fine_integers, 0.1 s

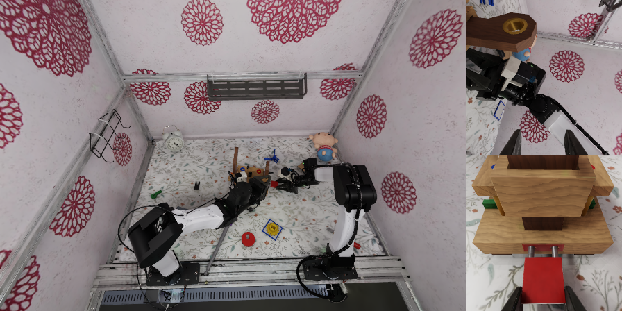R 381 -169 35, 17 84 -52, 98 -20 0, 32. L 288 -79 219, 66 -73 -17, 18 -6 98, 36. Camera -133 65 891, 64 -1 -77, -3 -100 -1
38129,-16931,3466,-17836,-14538,-10006,3242,28805,-7924,21906,16108,7092,4697,3645

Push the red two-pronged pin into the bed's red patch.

38239,-15722,3536,-17558,-14442,-10200,0,28810,-7929,21914,16109,7099,4693,3642
